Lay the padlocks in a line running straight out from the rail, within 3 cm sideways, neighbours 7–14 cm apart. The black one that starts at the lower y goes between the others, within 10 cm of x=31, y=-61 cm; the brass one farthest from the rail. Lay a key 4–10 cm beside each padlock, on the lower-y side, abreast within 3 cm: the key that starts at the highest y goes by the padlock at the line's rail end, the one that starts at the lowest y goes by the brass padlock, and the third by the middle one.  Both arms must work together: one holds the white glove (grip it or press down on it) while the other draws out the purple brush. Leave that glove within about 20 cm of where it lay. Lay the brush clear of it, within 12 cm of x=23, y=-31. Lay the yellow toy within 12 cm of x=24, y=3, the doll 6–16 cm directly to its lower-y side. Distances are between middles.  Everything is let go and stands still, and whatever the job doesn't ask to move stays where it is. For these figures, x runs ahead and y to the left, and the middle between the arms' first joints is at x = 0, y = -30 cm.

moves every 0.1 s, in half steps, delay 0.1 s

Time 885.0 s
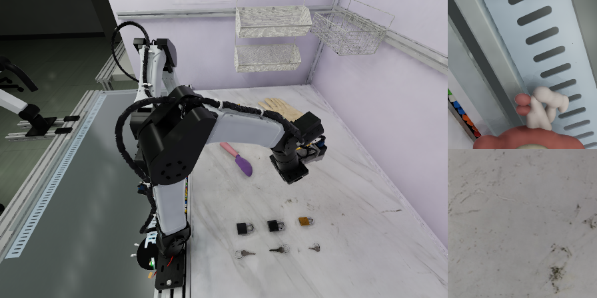C547 R554631341537592513536499407012 L451648350500600499405501531086

L494542510507500500500
L493542515509500501500
L492542516509502501500
L492540516509502501500
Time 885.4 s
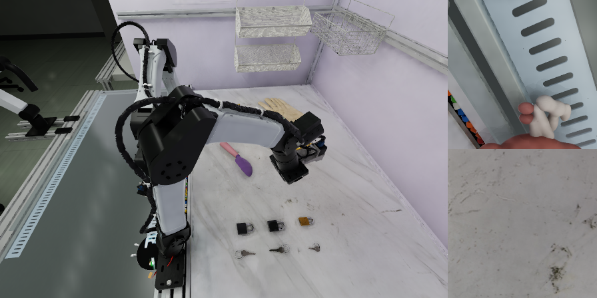C547 R554631341537592513536499407012 L451648350501600497405501531086

L493538515510500499500
L493532512509500501500
L496520507
L498508503
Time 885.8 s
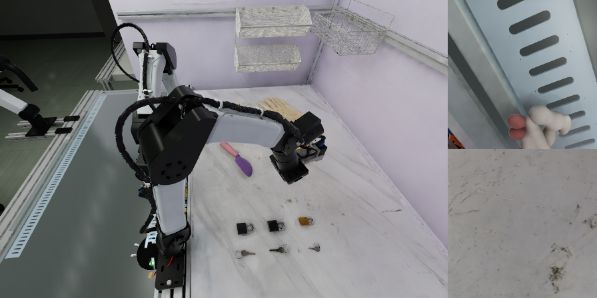C547 R554631341537592513536499407012 L450653351500600501405500532086

hold
hold
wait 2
L499500502500500500466
L499500502500500500466
